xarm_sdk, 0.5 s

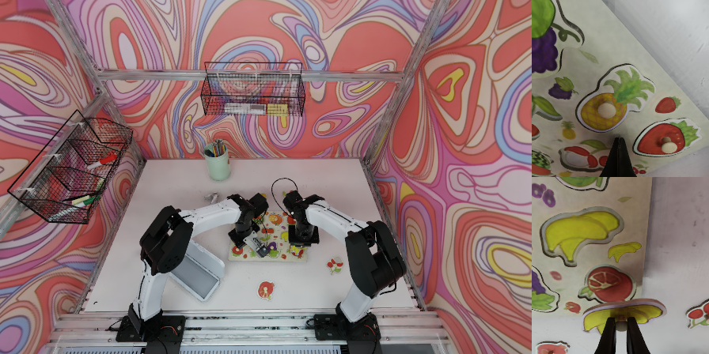R 253 -183 59, -3 -2 -100, -6 -100 3, 12. L 286 24 24, 1 -1 -100, -66 75 -1, 0. Camera -127 -48 895, 65 -1 -76, -1 -100 0
right.set_servo_cartesian([253.3, -182.7, 59.3, 178.5, 1.4, -3.2])
right.set_gripper_position(102)
left.set_servo_cartesian([285.6, 23.8, 24.2, -179.2, 0.3, -139.0])
left.set_gripper_position(0)

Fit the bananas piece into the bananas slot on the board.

right.set_servo_cartesian([324.3, -145.1, 37.5, 179.0, 1.0, -1.6])
right.set_gripper_position(0)
left.set_servo_cartesian([284.3, 24.7, 20.2, -180.1, 0.1, -139.2])
